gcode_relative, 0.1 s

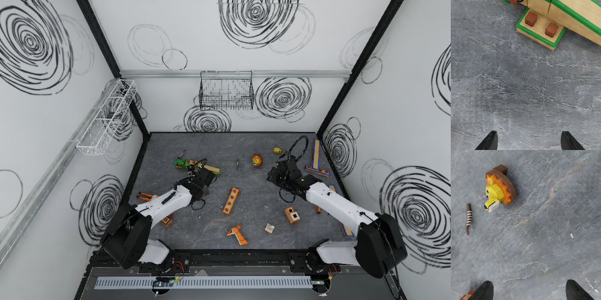R 331 -175 131, 62 12 -77, -30 -88 -37, 61. L 296 195 79, 53 16 -83, 30 -95 1, 52. Camera -126 65 886, 64 -1 -77, 0 -100 1

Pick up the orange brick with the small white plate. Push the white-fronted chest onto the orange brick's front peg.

T1 G91 G1 X-12.3 Y-7.4 Z-3.9 A-2.9 B5.1 C3.5 S62.8
T2 G91 G1 X-2.8 Y22.7 Z2.4 A0.0 B0.7 C6.6 S50.8
